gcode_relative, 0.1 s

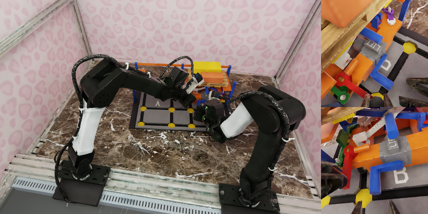R 363 -130 60, 87 26 -42, 11 -93 -35, 30. L 391 -87 94, 49 -60 -64, -77 -63 0, 17. Camera -278 -32 746, 67 10 -74, 15 -99 0

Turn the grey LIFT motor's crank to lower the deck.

T1 G91 G1 X5.2 Y1.2 Z-1.3 A0.1 B0.0 C-0.6 S31.0
T2 G91 G1 X0.0 Y0.0 Z0.0 A0.0 B0.0 C0.0 S12.0
